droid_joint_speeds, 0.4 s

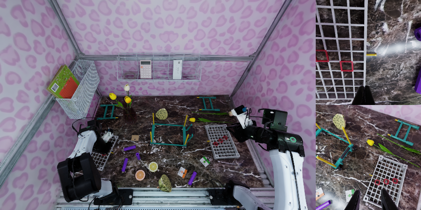R joints -16 59 75 -68 -28 -31, 254 -290 303, 64 30 -70, 42 -91 0, 28. L joints 20 84 54 -60 1 35, 224 383 72, 0 -2 -100, -24 -97 2, 3. Camera -81 59 886, 63 1 -77, 0 -100 -1

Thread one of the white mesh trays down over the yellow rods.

[0.00, 0.00, 0.00, 0.00, 0.00, 0.00, 0.69, 0.01, 0.05, -0.12, 0.23, 0.00, 0.01, 0.80]
